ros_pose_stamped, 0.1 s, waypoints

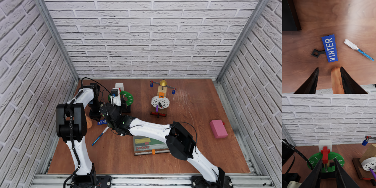R 399 176 235, 99 -3 -12, -3 -100 1, 30. L 368 323 58, -5 0 -100, -100 1 5, 52. Camera -108 50 896, 62 0 -79, 0 -100 0
right_pose: {position: {x: 0.3989, y: 0.1756, z: 0.2352}, orientation: {x: 0.748, y: -0.008, z: 0.664, w: 0.015}}
right_gripper: {position: 0.0305}
left_pose: {position: {x: 0.3684, y: 0.3229, z: 0.0579}, orientation: {x: 0.704, y: -0.709, z: -0.019, w: 0.019}}
left_gripper: {position: 0.0519}

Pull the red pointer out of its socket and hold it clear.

right_pose: {position: {x: 0.4109, y: 0.1817, z: 0.2312}, orientation: {x: 0.746, y: -0.004, z: 0.666, w: 0.001}}
right_gripper: {position: 0.0307}
left_pose: {position: {x: 0.3689, y: 0.3227, z: 0.0583}, orientation: {x: 0.704, y: -0.710, z: -0.020, w: 0.018}}
left_gripper: {position: 0.0522}
